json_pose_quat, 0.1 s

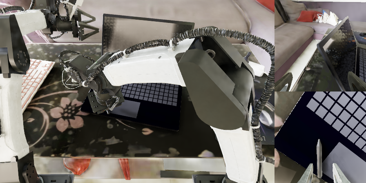R 260 95 43, 30 11 -95, 41 -91 2, 35. L 572 166 176, 29 -94 -18, -95 -30 3, 94. Camera -82 -13 549, 62 0 -78, 0 -100 0
{"right": {"position": [0.260, 0.095, 0.043], "rotation": [0.022, -0.965, -0.207, -0.158], "gripper": 0.035}, "left": {"position": [0.572, 0.166, 0.176], "rotation": [0.388, 0.626, -0.447, 0.508], "gripper": 0.094}}

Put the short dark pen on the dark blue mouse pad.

{"right": {"position": [0.261, 0.098, 0.018], "rotation": [0.030, -0.964, -0.205, -0.165], "gripper": 0.036}, "left": {"rotation": [0.388, 0.626, -0.447, 0.507]}}
